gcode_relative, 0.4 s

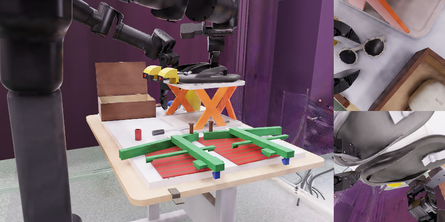R 602 35 235, 30 59 -75, 31 68 66, 27. L 530 274 10, 5 2 -100, -53 85 -1, 55. Camera 0 -954 336, 37 90 -24, 92 -38 0

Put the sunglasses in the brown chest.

T1 G91 G1 X0.0 Y0.0 Z0.0 A0.0 B0.0 C0.0 S28.4
T2 G91 G1 X-0.7 Y-0.2 Z0.6 A0.3 B0.3 C-0.1 S38.9
